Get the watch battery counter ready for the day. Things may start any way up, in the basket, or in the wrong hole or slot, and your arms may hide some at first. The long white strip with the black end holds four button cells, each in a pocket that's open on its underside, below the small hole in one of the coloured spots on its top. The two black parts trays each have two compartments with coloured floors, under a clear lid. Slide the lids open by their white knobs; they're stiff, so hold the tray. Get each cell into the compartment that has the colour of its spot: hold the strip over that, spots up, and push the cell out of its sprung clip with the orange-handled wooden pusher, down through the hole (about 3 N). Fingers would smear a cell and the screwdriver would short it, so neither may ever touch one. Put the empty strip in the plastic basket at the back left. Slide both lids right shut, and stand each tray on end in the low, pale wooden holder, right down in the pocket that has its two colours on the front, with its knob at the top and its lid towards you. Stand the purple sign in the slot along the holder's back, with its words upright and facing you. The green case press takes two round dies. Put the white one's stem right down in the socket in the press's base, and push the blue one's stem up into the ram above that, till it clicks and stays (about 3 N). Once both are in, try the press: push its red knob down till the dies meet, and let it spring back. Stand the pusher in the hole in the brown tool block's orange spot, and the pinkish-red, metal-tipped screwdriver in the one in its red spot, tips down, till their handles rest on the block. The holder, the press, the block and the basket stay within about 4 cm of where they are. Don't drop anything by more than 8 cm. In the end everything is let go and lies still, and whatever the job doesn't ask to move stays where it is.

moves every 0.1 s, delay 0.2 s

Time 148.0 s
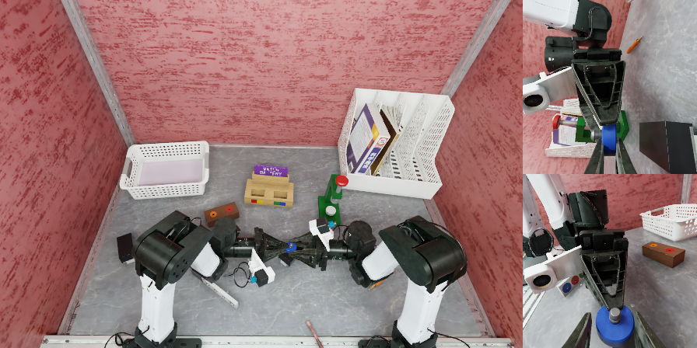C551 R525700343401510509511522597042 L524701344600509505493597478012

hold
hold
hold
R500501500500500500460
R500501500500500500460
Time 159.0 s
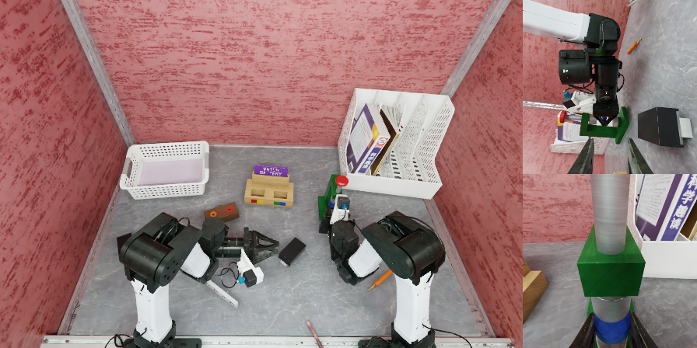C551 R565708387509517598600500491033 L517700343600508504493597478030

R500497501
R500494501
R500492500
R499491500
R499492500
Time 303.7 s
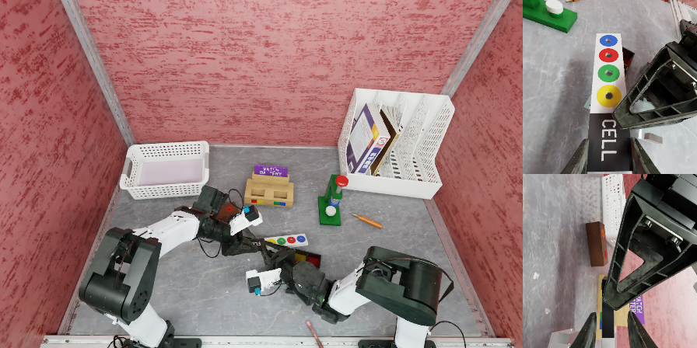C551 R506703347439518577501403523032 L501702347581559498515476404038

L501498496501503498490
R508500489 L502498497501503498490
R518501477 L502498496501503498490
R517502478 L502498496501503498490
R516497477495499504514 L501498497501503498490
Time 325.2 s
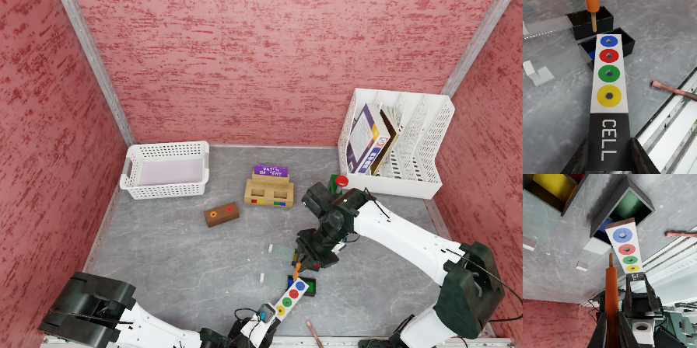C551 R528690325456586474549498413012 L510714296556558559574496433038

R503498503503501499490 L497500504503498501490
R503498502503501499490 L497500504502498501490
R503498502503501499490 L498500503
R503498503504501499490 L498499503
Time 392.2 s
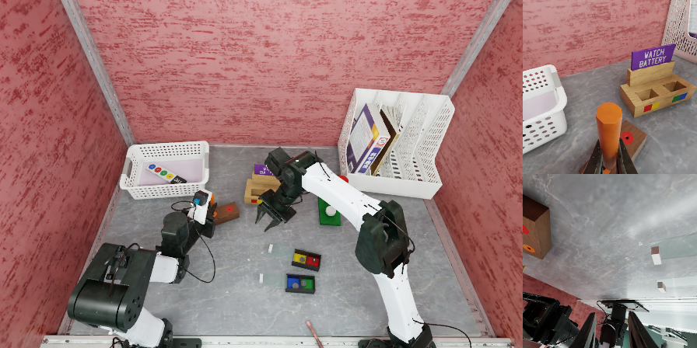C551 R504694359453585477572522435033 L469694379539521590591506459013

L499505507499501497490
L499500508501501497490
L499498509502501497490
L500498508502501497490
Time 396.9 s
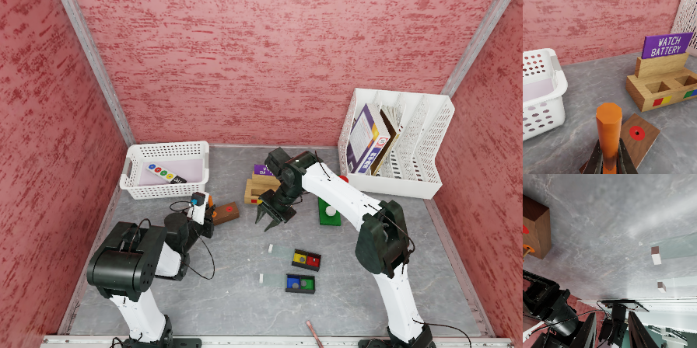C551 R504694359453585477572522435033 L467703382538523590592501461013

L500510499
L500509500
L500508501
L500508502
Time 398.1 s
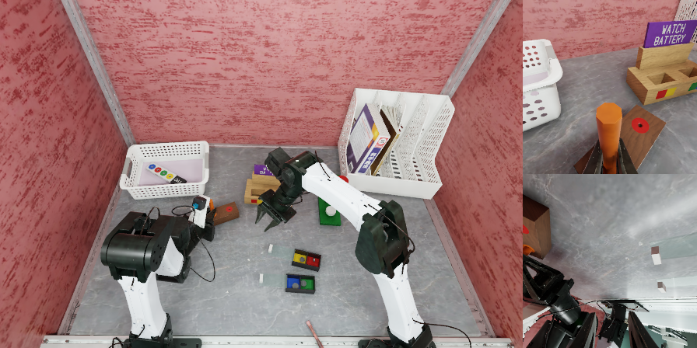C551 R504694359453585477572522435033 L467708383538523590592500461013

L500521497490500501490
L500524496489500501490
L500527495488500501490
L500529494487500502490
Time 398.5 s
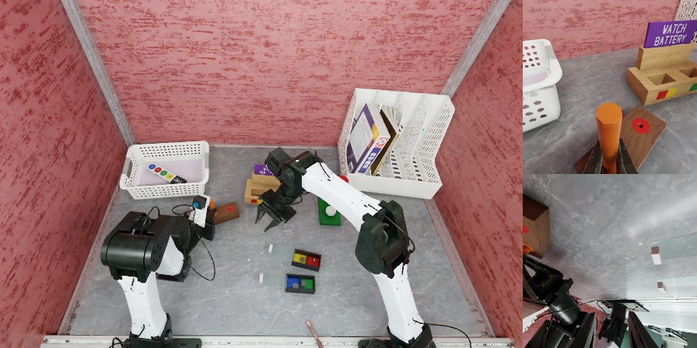C551 R504694359453585477572522435033 L467708383538523589592500460013

L499532493486500502490
L499535492484500502490
L500500500500500500490
L500500500
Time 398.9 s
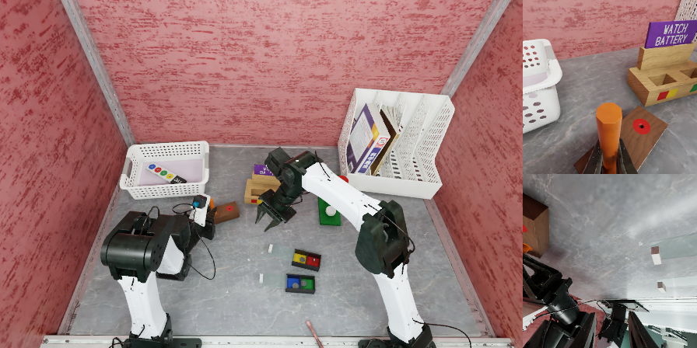C551 R504694359453585477572522435033 L467709384538523589592500460013

hold
hold
L500501499500500500528
L500501499500500500528
L500501499500500500522
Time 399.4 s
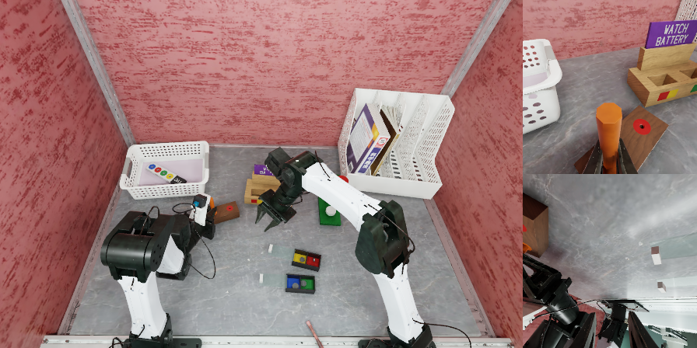C551 R504694359453585477572522435033 L467708384538523589592500460015

L500503499
L500503499
L500503499
R503500504506495501531 L497499485
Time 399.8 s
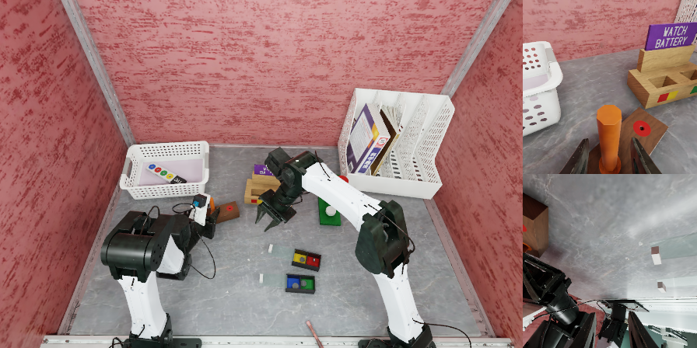C551 R504694359453585477572522435033 L467708384538522590592500460039

R506501508512490503531 L493496472
R511501506518486504516 L497492460498503501505
R515499505523484505500 L503483459501507501505
R515495506526483506500 L518486465501515504500
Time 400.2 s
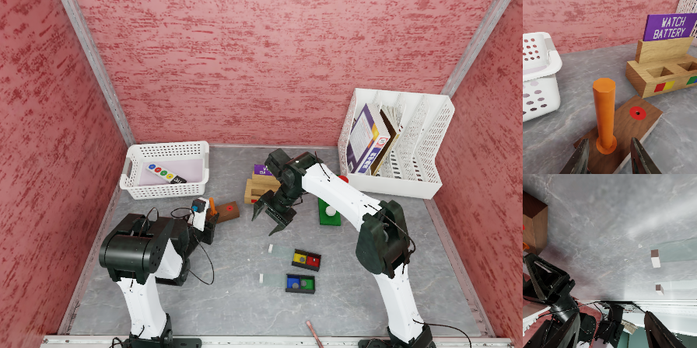C551 R505695358453585477575525439064 L466710379538525589592499461040

R514494509528482507500 L529499468498521507500
R513496511529482507500 L534508473495525510500
R514499512528482507500 L536511473493527512500
R514499512528482506500 L536511475492529513500
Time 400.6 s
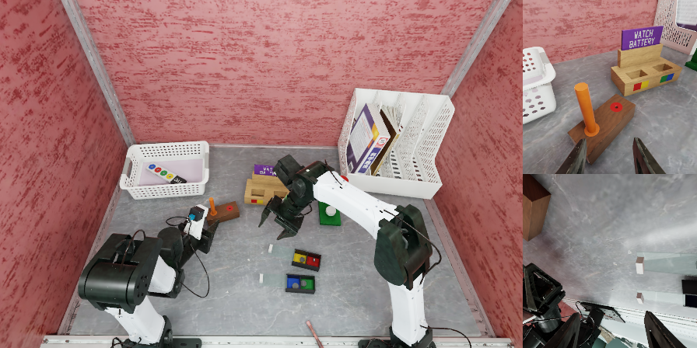C551 R510695354453587484583537457064 L469703369547523585587504451044

R513498512529482507500 L536509479492529512500
R513498511529481507500 L535511480491529512500
R512497510529481507500 L535514477490529513500
R511497511529481507500 L533514476490529514500
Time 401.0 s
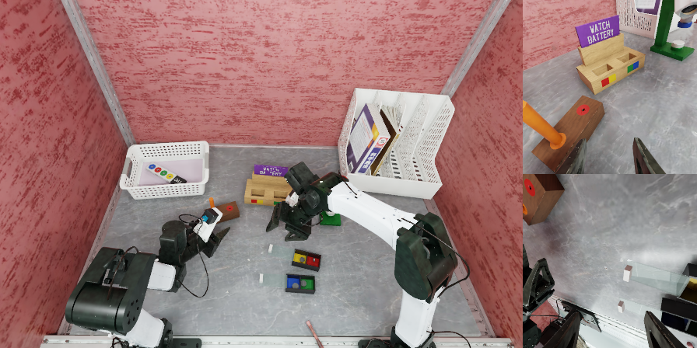C551 R516697352450587494586548481064 L478703365563531571572511431044

R511497511529481507500 L531512476491528514500
R512498511528481507500 L529511475491528513500
R512498511528481507500 L528511473490528513500
R512498510528481507500 L528511472489529512500
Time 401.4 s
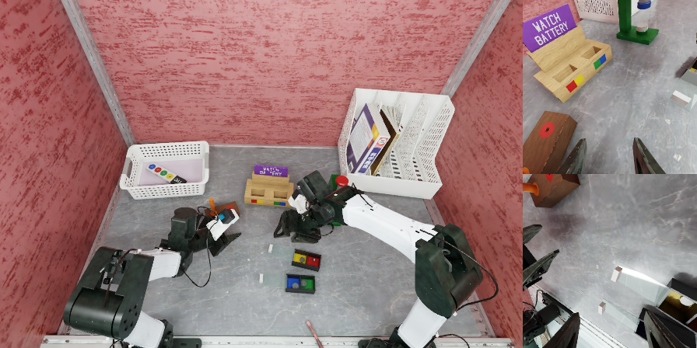C551 R521698351446584503584554507064 L488705362573544552551516415044

R511498508528480508500 L527512471488529511500
R511497506528480509500 L526511469488530509500
R511496506529480509500 L525508467487530506500
R512495504529479509500 L523506467487531503500
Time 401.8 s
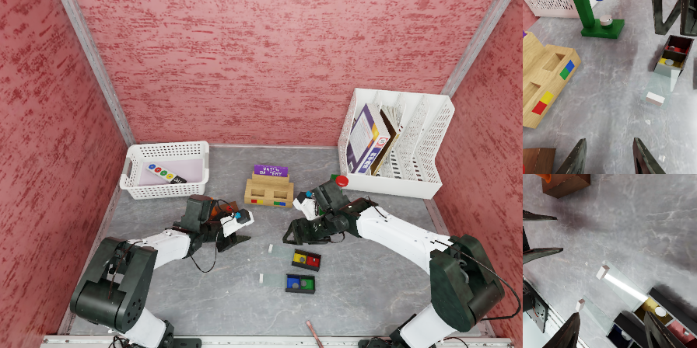C551 R527700350442581510579553531064 L496706359578555531526517405044

R512494503529479509500 L521504466487531500500
R513494502529479509500 L522503472486531498500
R513495500529479509500 L523502478486531497500
R514495500529479509500 L517499481488523497500
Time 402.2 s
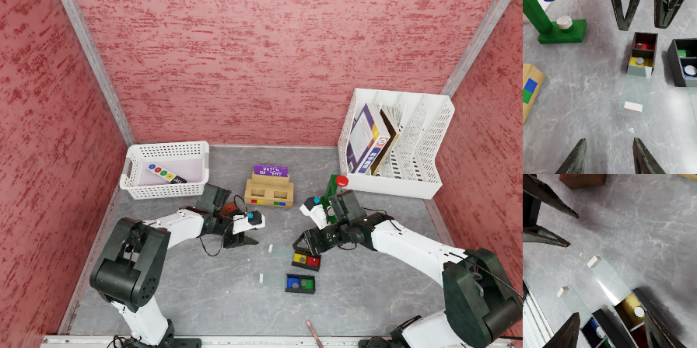C551 R534702348435574516569548555064 L503708356580560505498511401044

R515495500530479509500 L508497477490515497500
R516496501530480508500 L501495473490508497500
R516498500530480507500 L501494478491506497500
R517502497530480506500 L502493482492504497500
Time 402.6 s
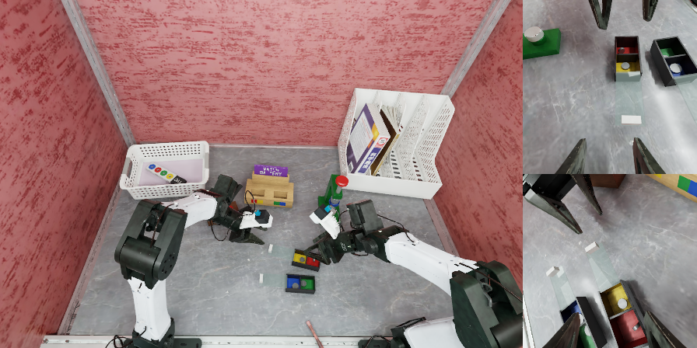C551 R541704345428567520556537574064 L508709356579560488479507402044

R516505493529480506500 L502494484493503497500
R511503493524483505500 L502494485493503497500
R507502494521486505500 L502494486493503497500
R505501496518488504500 L502494486493503497500
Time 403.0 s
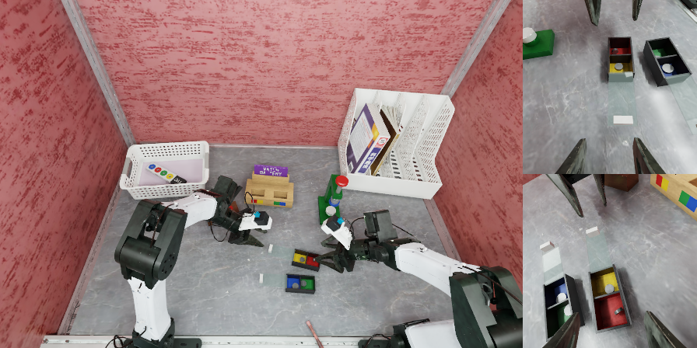C551 R549708343423560523543522588064 L507709354579560485477506403044

R506504495515490504500 L502494486493502498500
R505504496512492503500 L502494486493502498500
R504505496510493503500 L502494486493502498500
R503505496508494503500 L502494487493502498500
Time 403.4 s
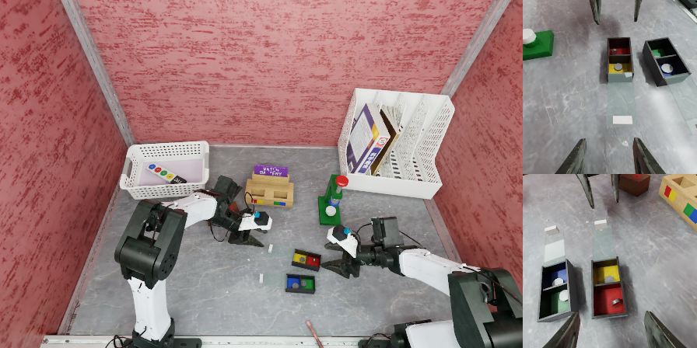C551 R552710341420555524534509594064 L507709354579559485477506403044

R504506496507494503500 L502494487493502498500
R504506496506495503500 L502494486493502498500
R503505496505495503500 L502494487493502498500
R501504496504496503500 L502494487493502498500
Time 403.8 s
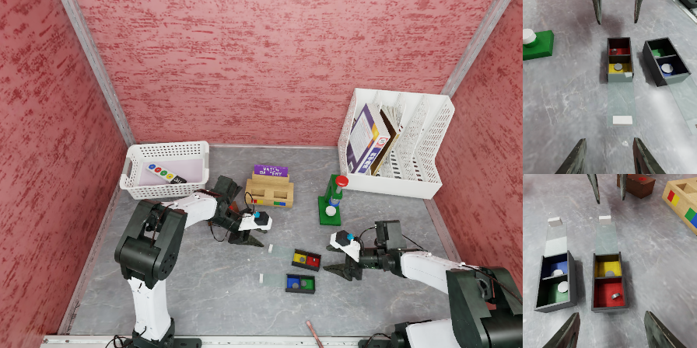C551 R553712340419553524530503595064 L507709354579559485477506403044

R500502498503497503500 L502494486493502498500
R499501498502498503500 L502494487493502498500
R499501499501498503500 L502494487493502498500
R499501498 L502494487493502498500
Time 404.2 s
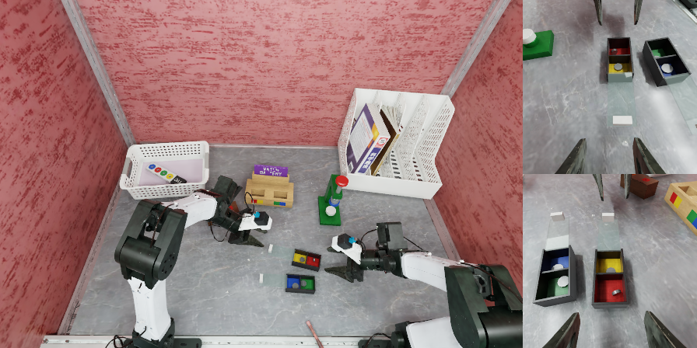C551 R554713340418552524527499596064 L507709354579559485477506403044

L502494487493502498500
L502494487493502498500
L502494488494502498500
L502495491496502498500
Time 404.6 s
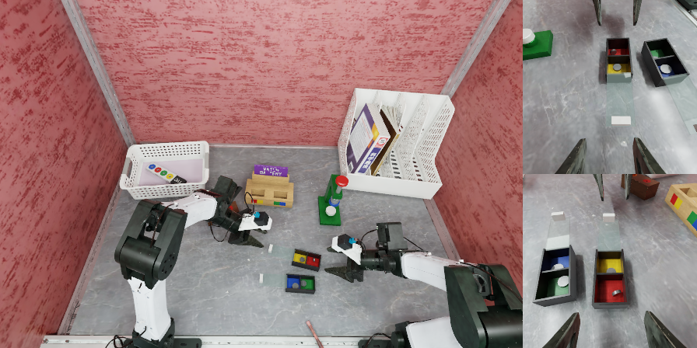C551 R554713340418552523527499596064 L507709354579559484477505403044

L502496495497501499500
L501496497
L501497498
L501497498
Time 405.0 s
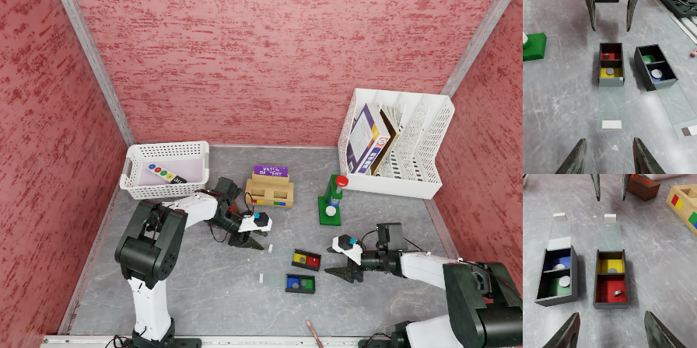C551 R554713339417551523526499597064 L508708351579558481476501403044

L501498499
L501498499
L501497499
L501498499
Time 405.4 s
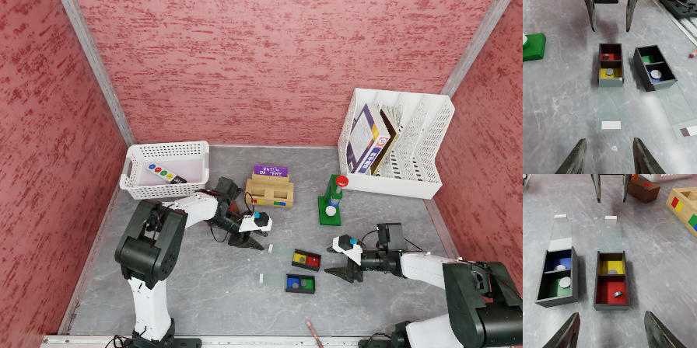C551 R554713339416550523526499597064 L508708351580557480475501403044

L500498499
L500498499
L500498499
L501498499
L501498499
L501498499
L500498499
L500498499
R493504508 L506503500
R486506514 L510507501501501499500
R484506517 L513509502
R484505516 L511512501
R487503516504503499500 L509512501
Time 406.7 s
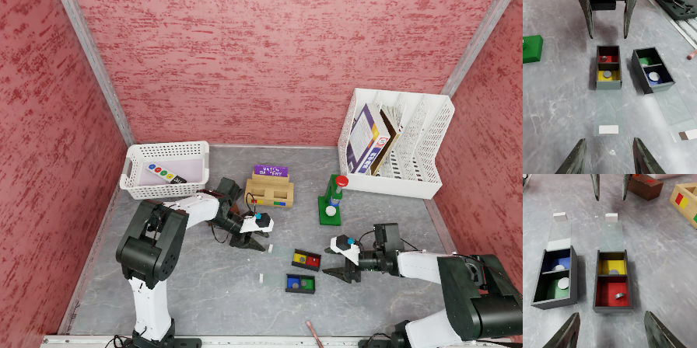C551 R552715339416550520524502597064 L509708350579557479474501403044

R489503513504503499500 L506511500
R492504509503503499500 L504512497
R494506505501503499500 L502513495
R494506504501503499500 L502513495497499501500
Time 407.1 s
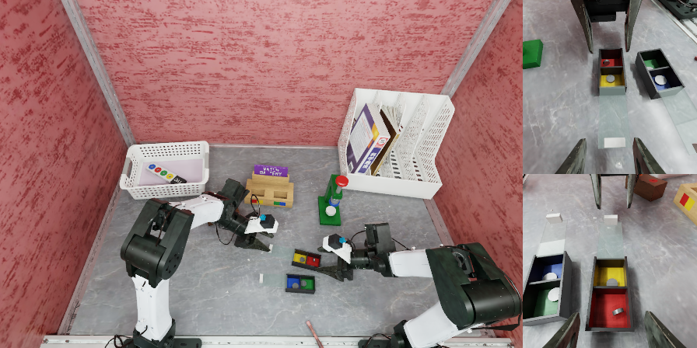C551 R548717341416550520524501597064 L512710351580556480473503404044

R494507503 L502513495
R494506503 L501514495
R496505504502502499500 L500513494
R497502505502502499500 L500510496
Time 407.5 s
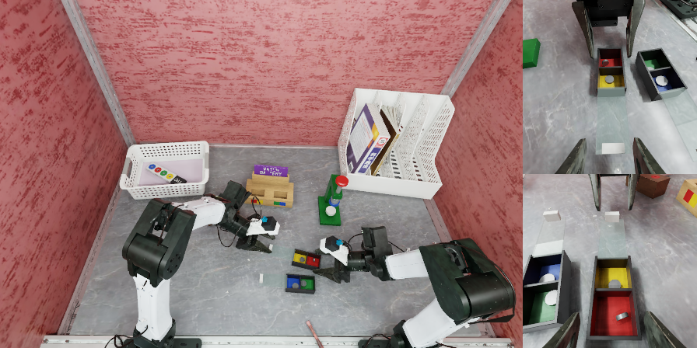C551 R546720341416550521525501597064 L513711350580556479473502404044

R498500505 L499509497
R498499505 L499508497
R498500504 L499508497
R499500503 L499508497
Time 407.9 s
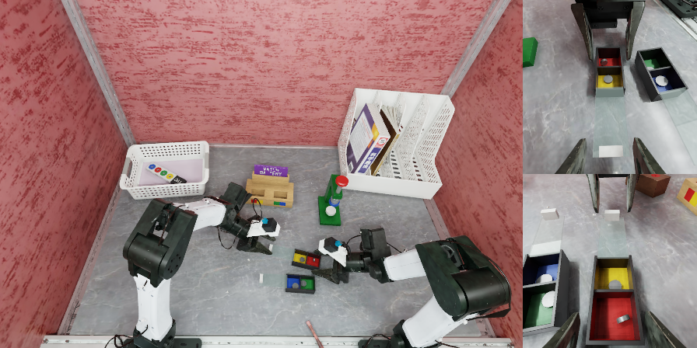C551 R546720341416549522525501597064 L514712350580556479473502404044

R499500503 L498508497
R499500503 L498508497
R499500503 L498508497
R499500503 L498508497
R499500503 L498508497
R499500503 L498508497
R499500503 L499505498
R499500503 L500502500
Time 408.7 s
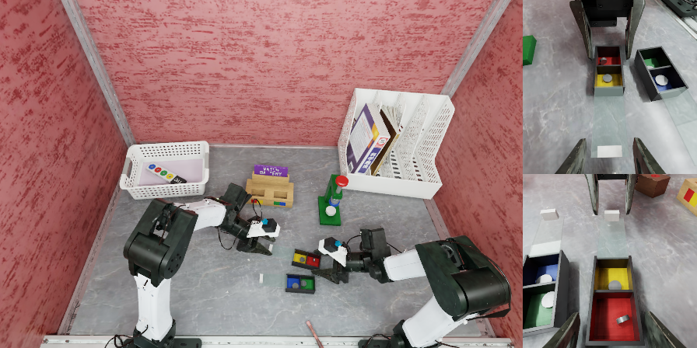C551 R546720341416549522525500597064 L514713349580556479474501404044

R499500503
R499500502
R499499502
hold
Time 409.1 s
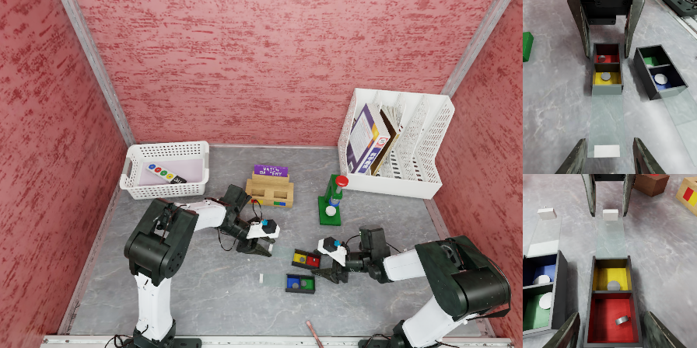C551 R545721341416550523526500597064 L513714349580556479474500403044

hold
R500499501501500500460 L500501500501500500460
R500499501501500500460 L500501500501500500460
R500499501501500500460 L500501500500500500477
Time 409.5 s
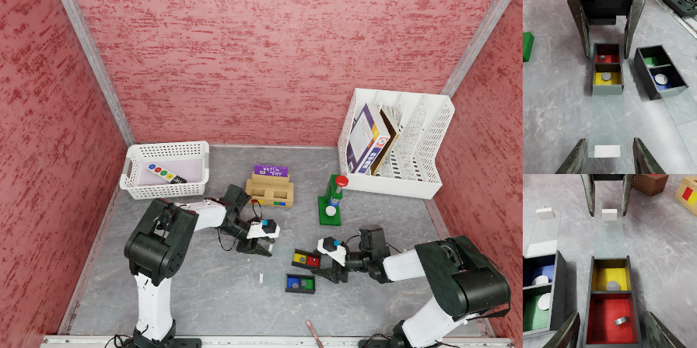C551 R545721342417550523526500596054 L514714349580556479474500403033

R500499501500500500460 L499501499500500500479
R500499501500500500460 L499501500500500500479
R500499501501500500460 L499501499500500500479
hold
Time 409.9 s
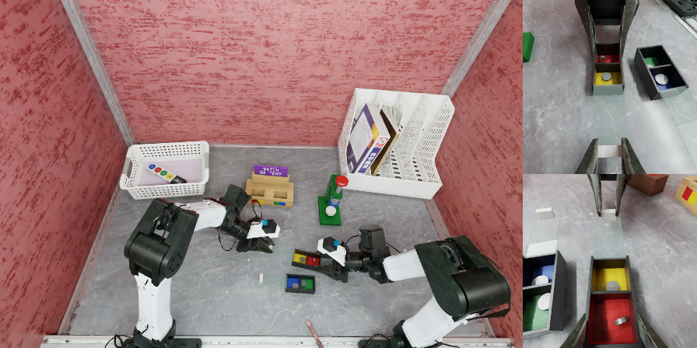C551 R545721342417550523526500596044 L514714349580556479474500403022

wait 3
L502501499
L505501498
L507501498
L509501497
L509501497
L509501497
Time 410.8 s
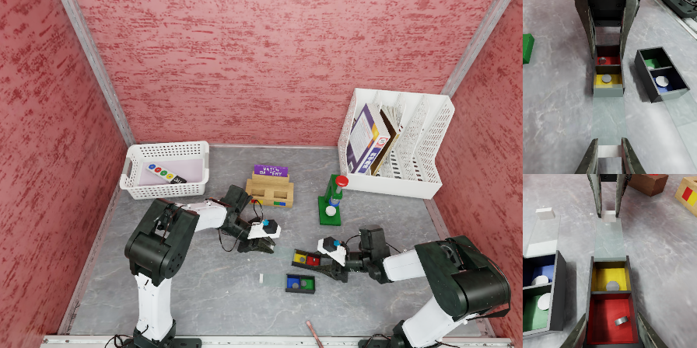C551 R545721342417550523526500596044 L515714349580556479474500403022

L509501497
L510501497
L509501497
L509501497
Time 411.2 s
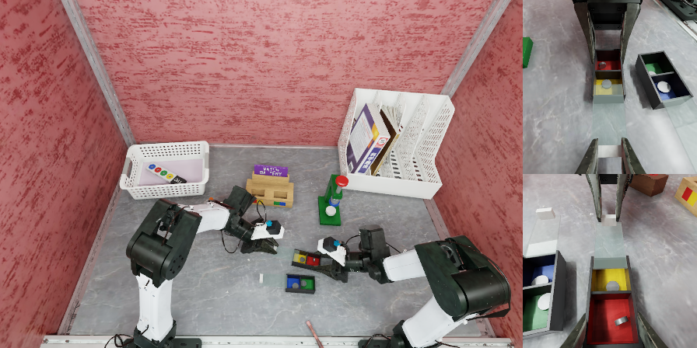C551 R545721342417550523526500596044 L517714348580556479475500403022

L510501497
L509501497
L510501497
L510501497
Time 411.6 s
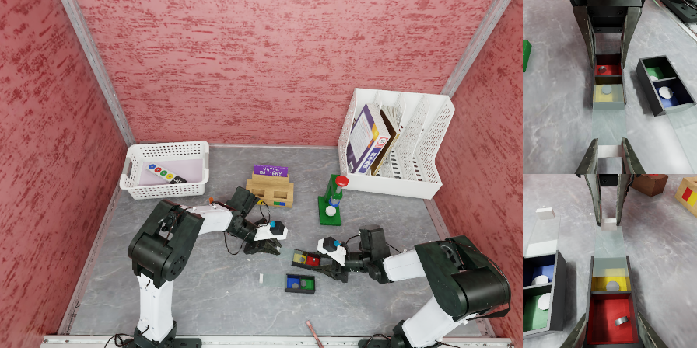C551 R545721342417550523526499596044 L519714347580556479475501403022

L510501497
L510501496
L511501496
L510501496
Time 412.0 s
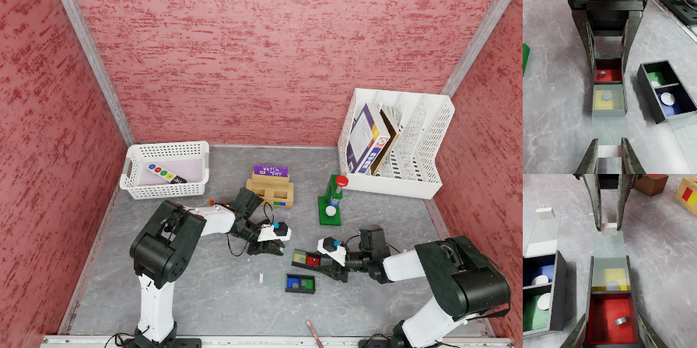C551 R545721342417550523526499596044 L522714347580556479475501403022

L510501497
L510501496
L510501497
L511501496
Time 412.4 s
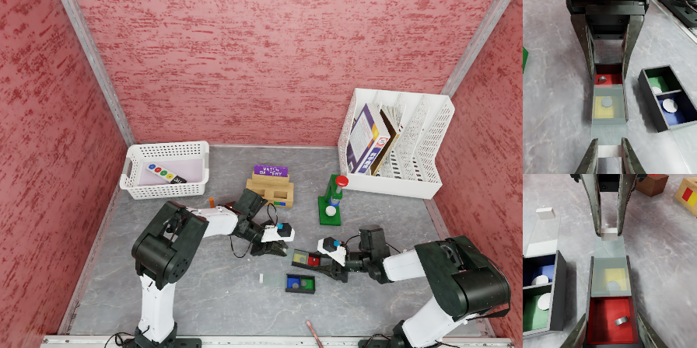C551 R545721342417550523526499596044 L524714346580556479475501403022

L511501496
L511501496
L511501496
L512501496
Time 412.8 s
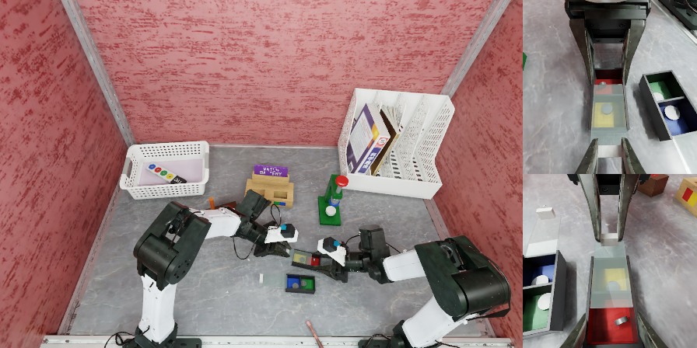C551 R545721342417550523526499597044 L527714346581556480475501403022

L511501496
L511501496
L512501496
L512501496
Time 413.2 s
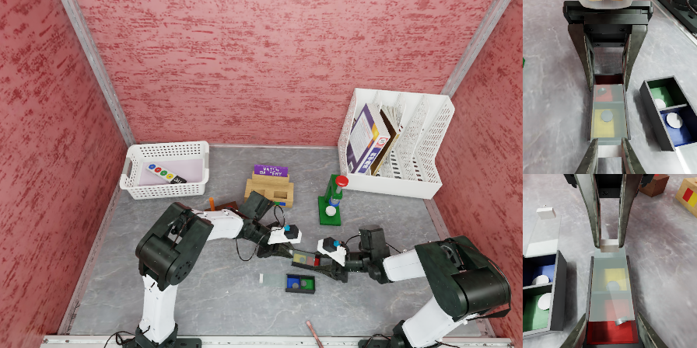C551 R545721341417550523526499597044 L529714345581556480475501403022

L512501496
L512501496
L512501496
L512501496
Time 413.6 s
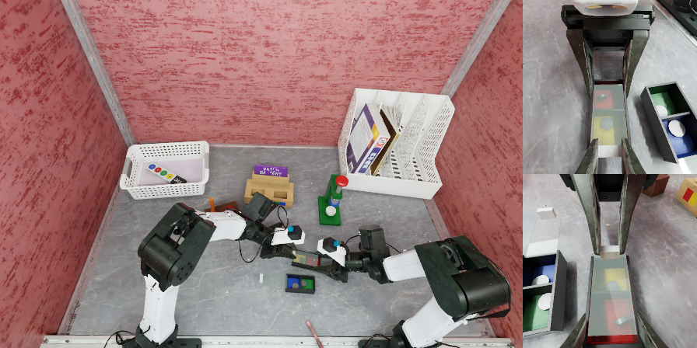C551 R545721341417550523526499597044 L531714344581556480475501403022

L513501496
L514501496
L517500495
L500500500500500500490
L500500500
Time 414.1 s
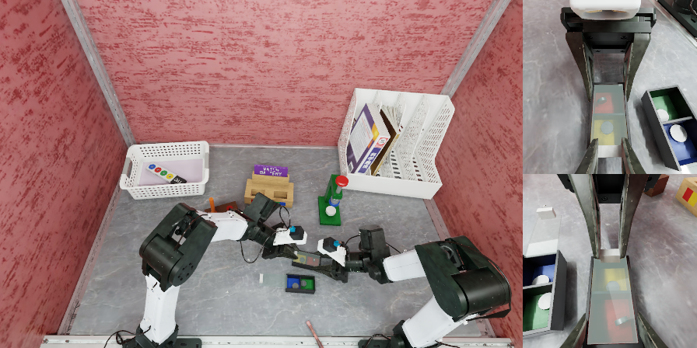C551 R545721341417550523526499597044 L533714344581556480475501403022

hold
hold
R499500501500500500518 L501500499500500500524
R499500501500500500518 L501500499500500500524
R499500501500500500516 L501500499500500500521
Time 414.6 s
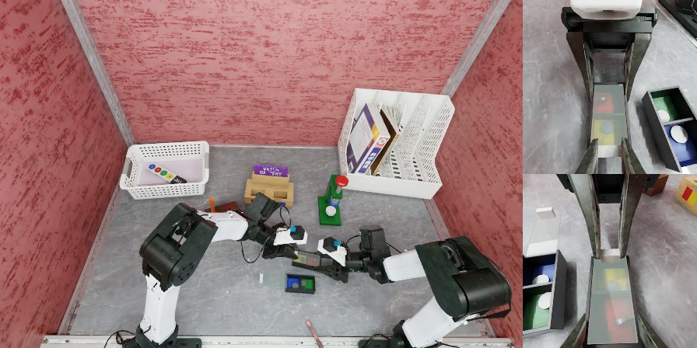C551 R545721342417550523527500596044 L533714344581556480476501403023

R499501498 L501498501
R499501497 L501498502
R499501496 L501498502
R499502496 L501498502
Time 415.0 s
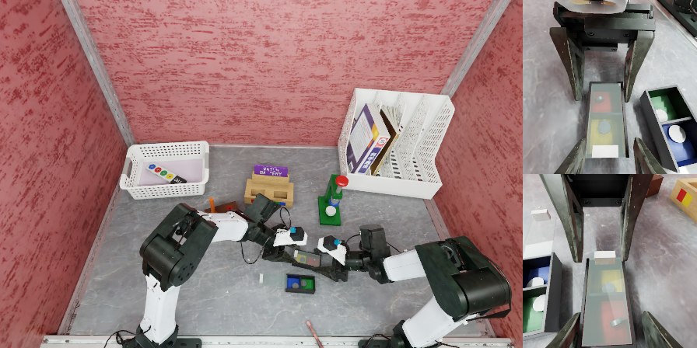C551 R546720343417550525528499596060 L532714343580556480475500403045

R506496486 L494487501
R513490476 L486476500
R516483471498496500500 L474471495501498500500
R516484468495493499500 L465466490502496499500
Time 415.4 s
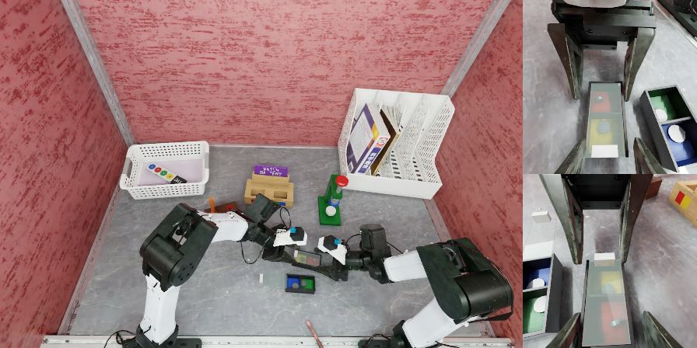C551 R546718343417549526529497596060 L532714343580556479475499403045

R509493469492492499500 L469473491502497498500
R501500465491489500500 L469482487502496499500
R494503460492486501500 L468490483502496499500
R491503460493485501500 L465492480501495500500
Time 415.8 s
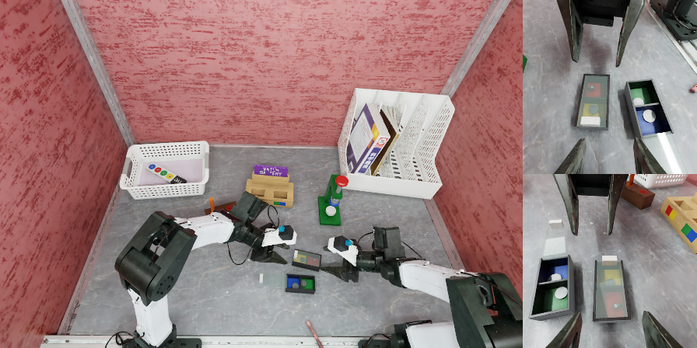C551 R551711339418550528528493596060 L523707340581556482479499402045

R490503461495485502500 L467491483503495499500
R490504462495486502500 L472491487504495498500
R492506465495487502500 L474495487504496498500
R495507469495490502500 L483494493504497498500
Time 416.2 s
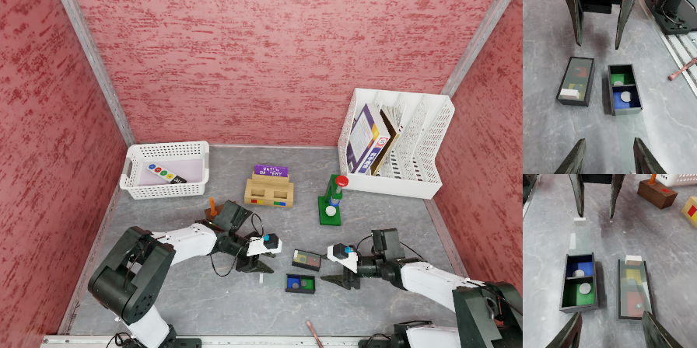C551 R549711332416551519519495598060 L512707333581557486485497401045

R497507475495492502500 L486493497505498498500
R498505479495494502500 L488493498505498498500
R498504482495494502500 L487494497504498498500
R498504482495495503500 L489494497504498498500
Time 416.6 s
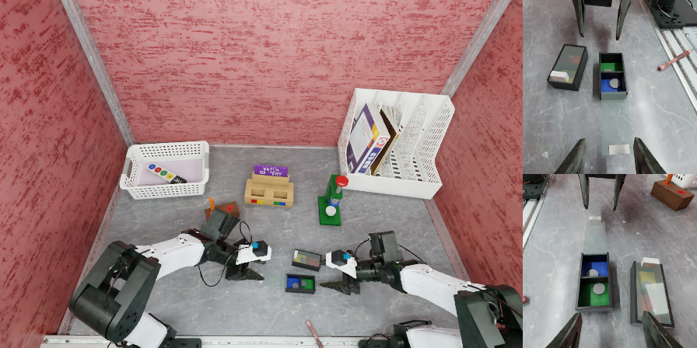C551 R548711328416552514514495599060 L506708329581557489489497401045

R498504483495495503500 L491494498504499498500
R498503483495495503500 L492494498503499499500
R498503484495495503500 L492494499503499499500
R498503484495495502500 L491494498503499499500
